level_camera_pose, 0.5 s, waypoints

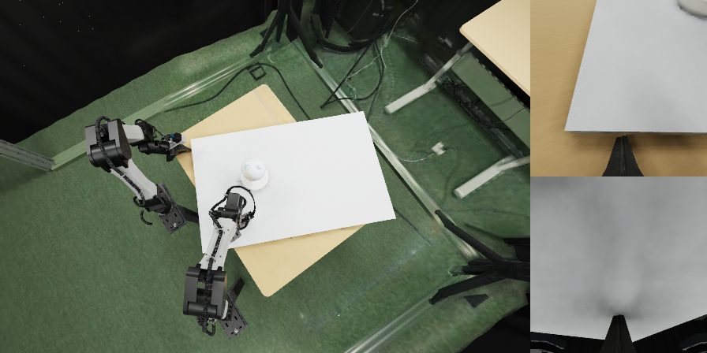R -164 1018 34, -26 95 -15, 54 1 -84, 0. L -344 1035 394, 83 55 10, 17 -8 -98, 0. Camera 1051, 0 97 25, 100 0 0
R459755259474595485554501416000 L414759349583555510517492402000

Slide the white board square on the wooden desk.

R458755258 L414759348583554510518492402000
